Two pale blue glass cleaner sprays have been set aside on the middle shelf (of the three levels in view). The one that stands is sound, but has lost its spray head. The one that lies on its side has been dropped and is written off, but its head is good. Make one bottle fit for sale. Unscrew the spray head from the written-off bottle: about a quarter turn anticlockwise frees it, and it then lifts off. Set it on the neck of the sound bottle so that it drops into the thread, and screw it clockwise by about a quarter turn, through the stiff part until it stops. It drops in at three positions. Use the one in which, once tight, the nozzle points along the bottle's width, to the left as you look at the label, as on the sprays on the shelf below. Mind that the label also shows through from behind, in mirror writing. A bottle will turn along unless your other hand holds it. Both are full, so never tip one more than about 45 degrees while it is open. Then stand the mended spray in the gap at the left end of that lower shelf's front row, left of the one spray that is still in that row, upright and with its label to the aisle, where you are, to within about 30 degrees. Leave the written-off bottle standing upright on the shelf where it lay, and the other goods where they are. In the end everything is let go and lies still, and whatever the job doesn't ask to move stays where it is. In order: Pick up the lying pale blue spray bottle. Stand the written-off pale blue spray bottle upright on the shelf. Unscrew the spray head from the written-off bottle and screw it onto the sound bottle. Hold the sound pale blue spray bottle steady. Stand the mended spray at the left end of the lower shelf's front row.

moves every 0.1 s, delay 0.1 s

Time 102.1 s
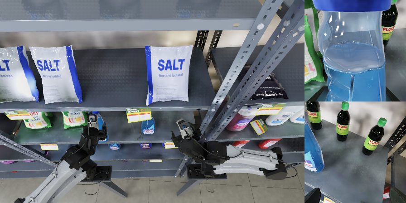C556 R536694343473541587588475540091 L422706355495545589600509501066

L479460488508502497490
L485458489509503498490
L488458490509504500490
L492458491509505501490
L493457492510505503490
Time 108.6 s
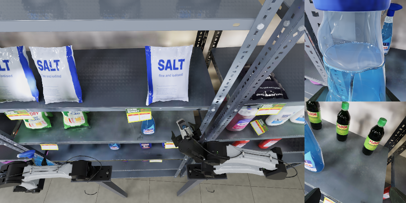C556 R536694343473541587588475540091 L311781327467525591594505533066

L498490506508507505490
L498490506507507505490
L499488506507507505490
L498485506507507505490
L498483506507507506490
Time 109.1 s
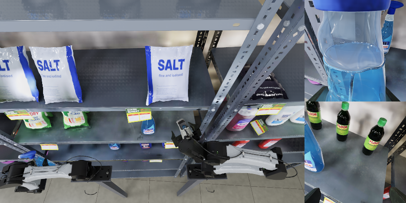C556 R536694343473541587588475540091 L311784328467525591594503533066

L497482506507507506490
L498482506507507506490
L498482506507507506490
L498482506506507506490
L498483505506507505490
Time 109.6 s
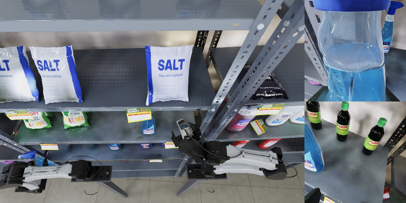C556 R536694343473541587588475540091 L311784328467524591594504533066

L498483505506507505490
L497482505506507506490
L496481505506507507490
L497481505506507507490
L497481505506507507490
L497481505506507507490
L500487519508510507490
L503493532510514507490
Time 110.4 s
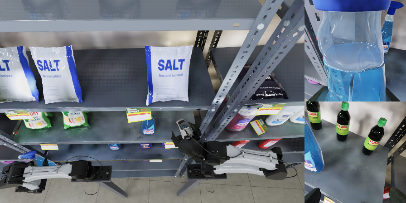C556 R536694343473541587588475540091 L310784328467523592594505532066

L507497533510514504490
L515503539510515499490
L516505540510516498490
L510501532509513498490
L510501534508514498490
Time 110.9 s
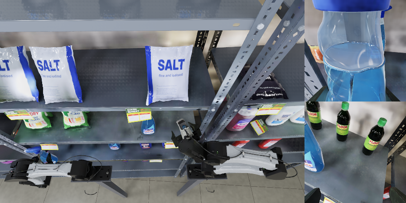C556 R536694343473541587588475540091 L313789341479514597598508520066

L510502537507514498490
L508501531505512499490
L511500535504512499490
L511499538503513500490
L507497532502511501490
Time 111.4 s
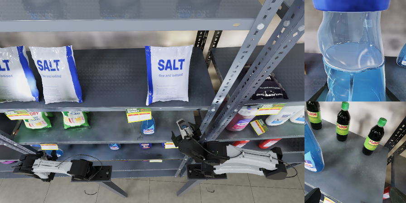C556 R536694343473541587588475540092 L316792354491510599600505509066

L506500532501511501490
L504504529501509501490
L503505528502509503490
L503502521502507503490
L502504513501505502490
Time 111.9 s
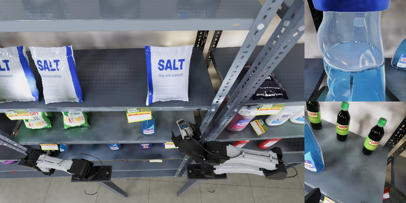C556 R536694343473541587588475540092 L318796364501511599600504498066

L500506507501503502490
L498502505501502503490
L498502504501502504490
L498502505501502504490
L497501505501502504490
